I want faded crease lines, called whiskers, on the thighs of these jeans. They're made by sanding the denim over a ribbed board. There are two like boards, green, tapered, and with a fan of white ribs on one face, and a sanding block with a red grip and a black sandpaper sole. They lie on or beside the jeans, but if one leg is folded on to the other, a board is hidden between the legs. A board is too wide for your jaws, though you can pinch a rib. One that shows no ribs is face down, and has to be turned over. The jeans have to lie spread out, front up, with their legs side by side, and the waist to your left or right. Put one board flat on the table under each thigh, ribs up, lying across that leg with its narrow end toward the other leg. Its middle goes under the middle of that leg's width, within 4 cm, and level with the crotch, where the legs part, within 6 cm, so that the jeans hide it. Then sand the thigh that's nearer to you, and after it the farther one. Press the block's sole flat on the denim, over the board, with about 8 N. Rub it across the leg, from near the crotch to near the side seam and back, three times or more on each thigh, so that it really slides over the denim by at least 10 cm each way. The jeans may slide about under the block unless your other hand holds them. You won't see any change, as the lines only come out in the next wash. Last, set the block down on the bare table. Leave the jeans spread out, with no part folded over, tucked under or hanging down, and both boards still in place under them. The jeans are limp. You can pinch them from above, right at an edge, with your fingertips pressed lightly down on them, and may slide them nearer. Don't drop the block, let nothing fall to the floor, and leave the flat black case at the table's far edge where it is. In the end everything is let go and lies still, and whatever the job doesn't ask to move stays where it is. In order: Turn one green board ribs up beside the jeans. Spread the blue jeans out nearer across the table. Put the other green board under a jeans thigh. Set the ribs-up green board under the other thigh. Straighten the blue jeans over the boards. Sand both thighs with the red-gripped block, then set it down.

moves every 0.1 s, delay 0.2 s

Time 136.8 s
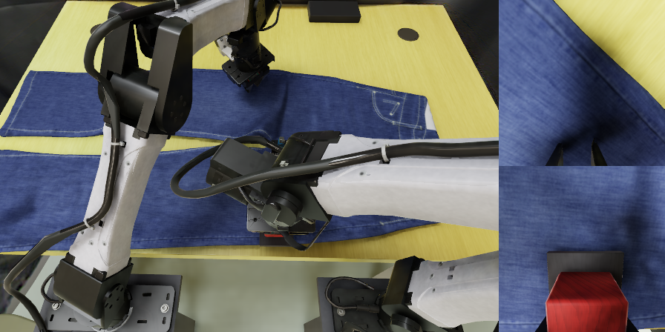C558 R512628302502596526600499497043 L501633388509597523577479561021

R514512543500499494490 L498510496
R514512544500498494490 L498510496
R514512542499498494490 L498510496
R514512537499498494490 L498511496
R514512530498498495490 L498511496
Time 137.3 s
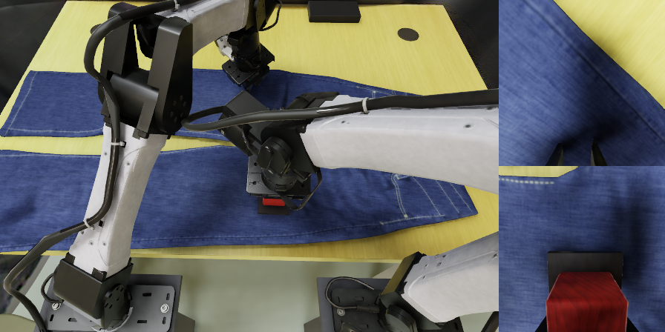C558 R512628318501597526600500495043 L501633388509597523577479561021

R513512524498498495490 L498511496
R513512518498499495490 L498510496
R512511512498499496490 L498511496
R511509507497500497490 L498511496
R509506504498500498490 L498510496
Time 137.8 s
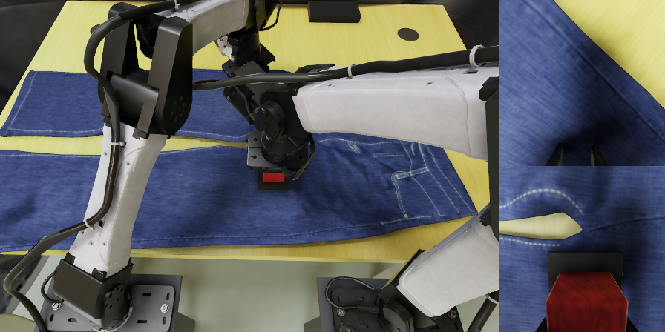C558 R512628329501596526600500497043 L501633388509597523577479561021

R507504502 L498510496
R506502500498500499490 L498510496
R506499501 L498510496
R506496501 L498510496
R505493501 L498510496
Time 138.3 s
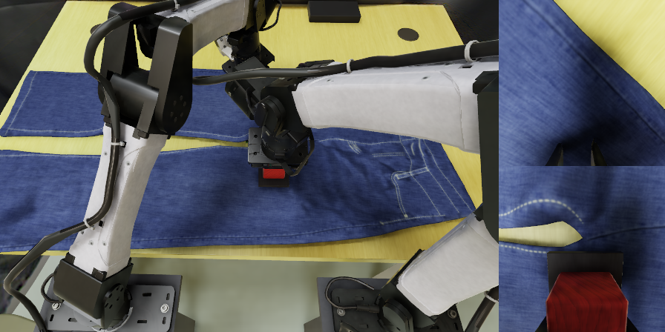C558 R512628331501596526600499498043 L501633388509597523577479561021

R504494501 L498511496
R503496502 L498511496
R504497502 L498510496
R504498501 L498510496
R504498501 L498510496
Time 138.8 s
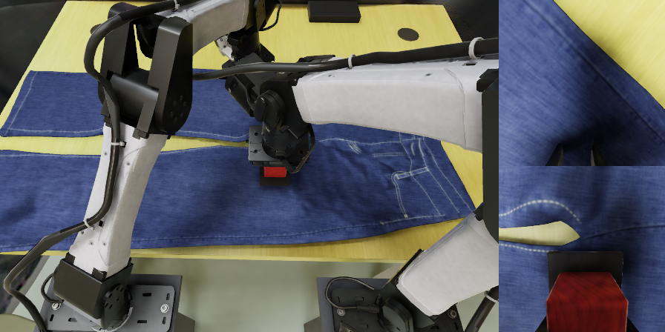C558 R513626330502597525600498498043 L501633388509597523577479561021

R504498501 L498510496
R503498501 L498510496
R501498501 L498510496
R500498500 L498510496
R499498500 L498510496
R499498499 L498510496
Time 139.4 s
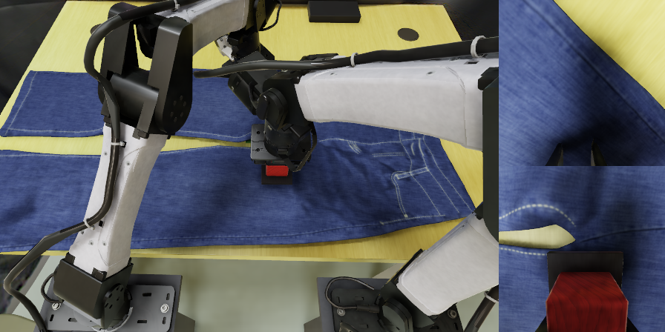C558 R514626331502597525600498497043 L501633388509597523577479561021

R499498500 L498510496
L498510496
R499498500 L498510496
L498510496
L498510496
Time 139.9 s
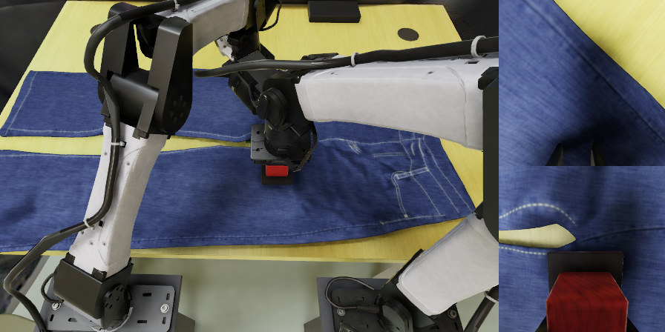C558 R514626331502597525600499498043 L501633388509597523577479561021

L498510496
L498510496
L498510496
L498510496
R499502501 L498510496
R497504502501499500490 L498510496
R497506502 L498510496
R498509501 L498510496
R502514495497499498490 L498510496
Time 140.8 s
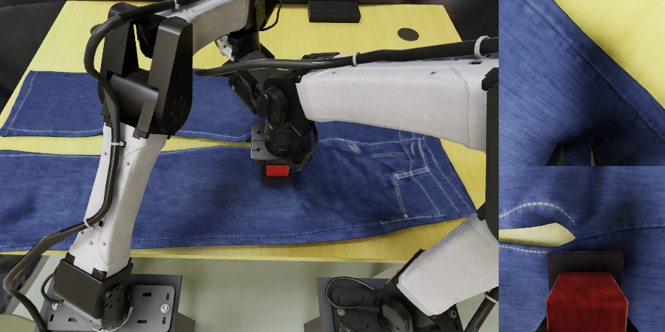C558 R514626331502597525600499498043 L501633388509597523577479561021

R506519487494499496490 L498510496
R510523472490499495490 L498510496
R513527458486498493490 L498510496
R511524462487498494490 L498510496
R509521455488499495490 L498510496
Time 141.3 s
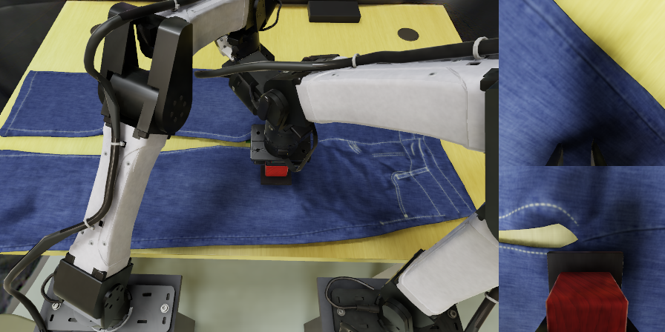C558 R514627330501597524600499498043 L501633388509597523577479561021

R511523446488500494490 L498510496
R512524439488500494490 L498510496
R511523437489501495490 L498510496
R510522435490501495490 L498510496
R510521440491502495490 L498510496
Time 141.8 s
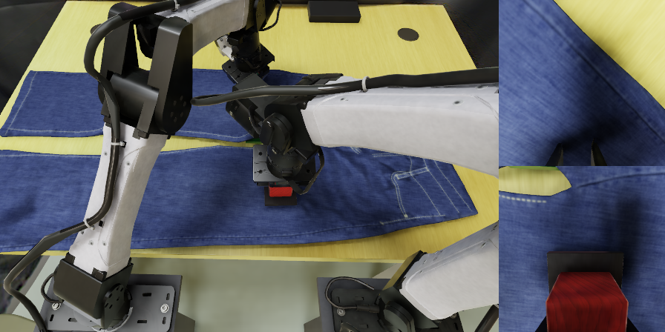C558 R515627319503598522600497501043 L501633388509597523577479561021

R509520442492503495490 L498510496
R509518442494503496490 L498510496
R508516455496503497490 L498510496
R507513471497505497490 L498510496
R506511499502506497490 L498510496
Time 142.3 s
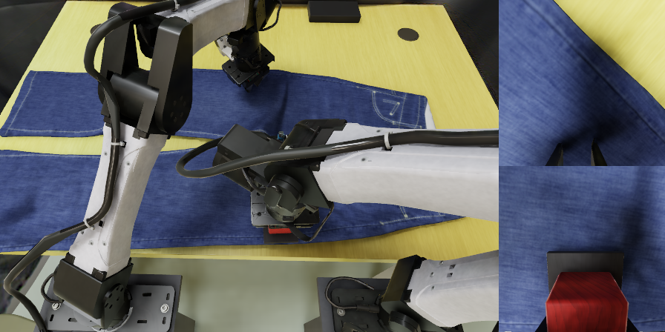C558 R514627301502598522600497503043 L501633388509597523577479561021

R505509517506505497490 L498510496
R507508520507504496490 L498510496
R509510530505503495490 L498510496
R510511537502501494490 L498510496
R509510541501500494490 L498510496
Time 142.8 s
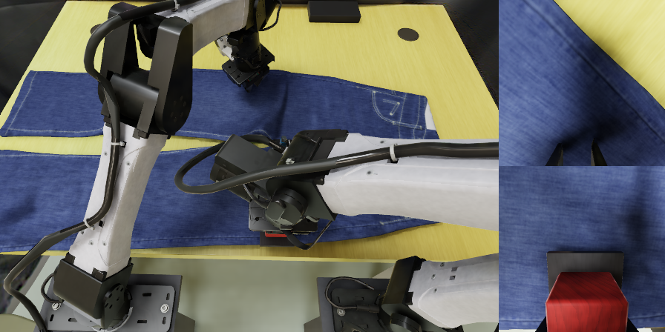C558 R513628302501597525600500498043 L501633388509597523577479561021

R507510543500498494490 L498510496
R507511543500497495490 L498510496
R506512541499497495490 L498510496
R505511539499496495490 L498510496
R504511539499496496490 L498510496
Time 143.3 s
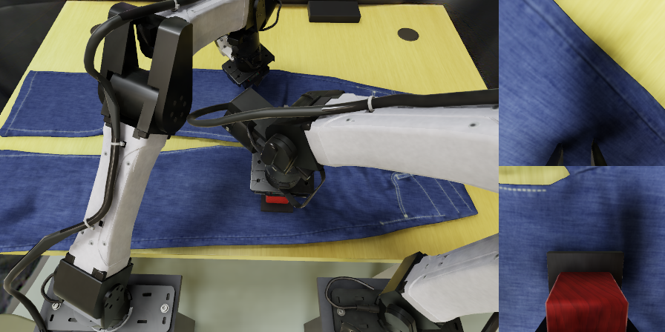C558 R514628319502596527600500494043 L501633388509597523577479561021

R503510528498497497490 L498510496
R502508516498497497490 L498510496
R503513490493497496490 L498510496
R506517472488497495490 L498510496
R508521461485497495490 L498510496
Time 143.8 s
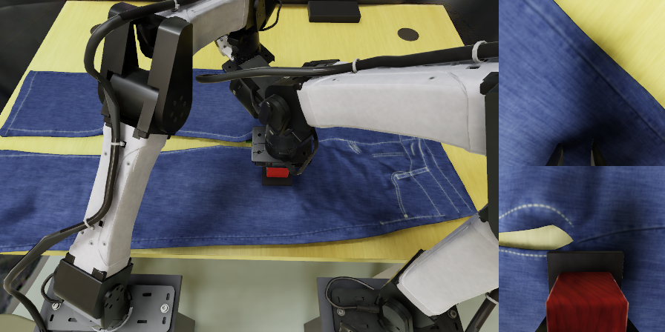C558 R514627331502596527600499497043 L501633388509597523577479561021

R508520452487497495490 L498510496
R508522442487498495490 L498510496
R509523439487499495490 L498510496
R509523438489501496490 L498510496
R509522436490501496490 L498510496
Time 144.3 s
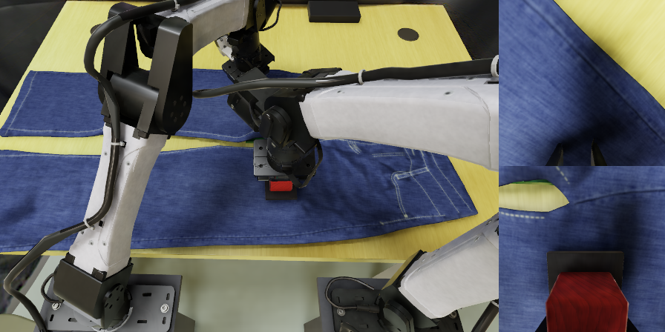C558 R515627322504597522600496500043 L501633388509597523577479561021

R510521439490502495490 L498510496
R509519441492503496490 L498510496
R508517442494503496490 L498510496
R507515454496503497490 L498510496
R506513472498505498490 L498510496
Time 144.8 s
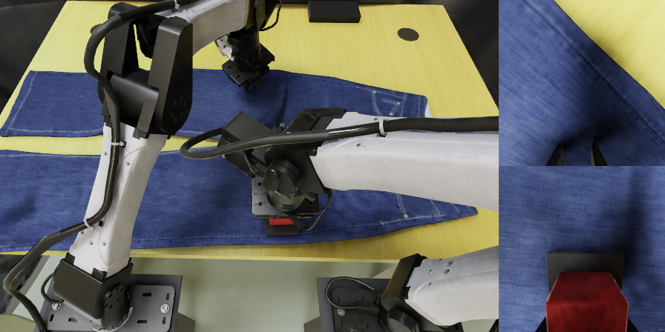C558 R514627304503598522600497503043 L501633388509597523577479561021

R506510500502506498490 L498510496
R505508519506505498490 L498510496
R506508521507504497490 L498510496
R509509530505503495490 L498510496
R510511537502501494490 L498510496
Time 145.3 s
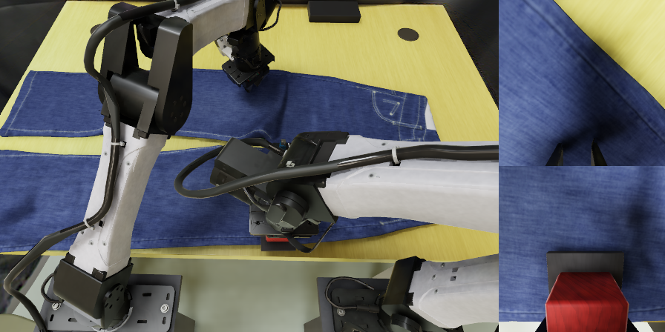C558 R513627300500597524600500499043 L501633388509597523577479561021

R508511541501500494490 L498510496
R507511543501498494490 L498510496
R506511542500497494490 L498510496
R507512541499497495490 L498510496
R506511539499497495490 L498510496
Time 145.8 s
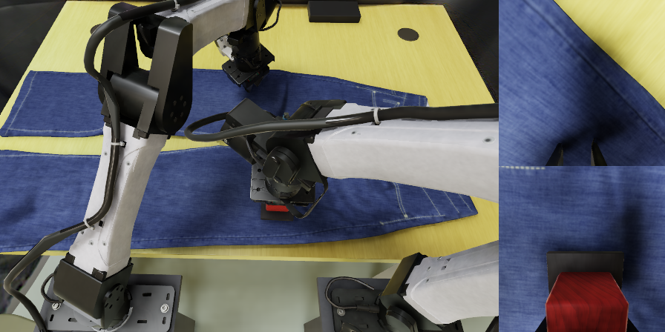C558 R514628315501596527600500494043 L501633388509597523577479561021

R505511535499497495490 L498510496
R503511527499497496490 L498510496
R502510517498497497490 L498510496
R502509509498498498490 L498510496
R499505504 L498510496
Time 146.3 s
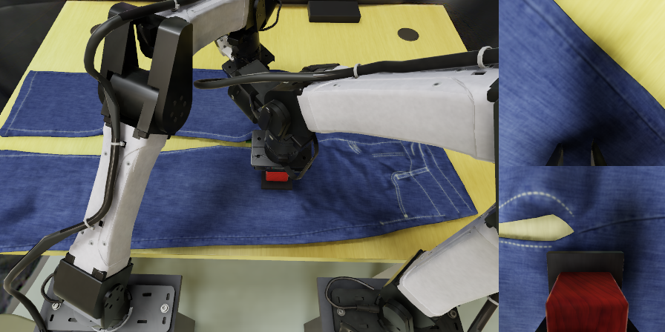C558 R514627330502596527600499496043 L501633388509597523577479561021

R496501501499498500490 L498510496
R497490500 L498510496
R499481498 L498510496
R498483500 L498510496
R496489503 L498510496
